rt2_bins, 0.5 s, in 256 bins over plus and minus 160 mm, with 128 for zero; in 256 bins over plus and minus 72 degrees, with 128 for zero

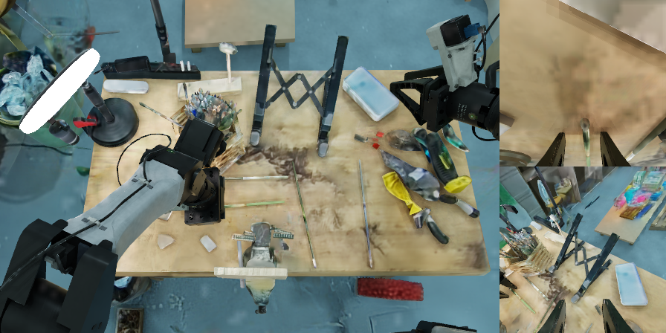R 404 -250 255, 67 55 -50, 53 -82 -19, 36. L 298 67 14, 0 -26 -97, 100 -4 2, 34. Camera 65 22 816, 37 -3 -93, -8 -100 0

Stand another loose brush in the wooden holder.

0 128 128 128 128 128 128 155 130 123 144 122 127 127 255
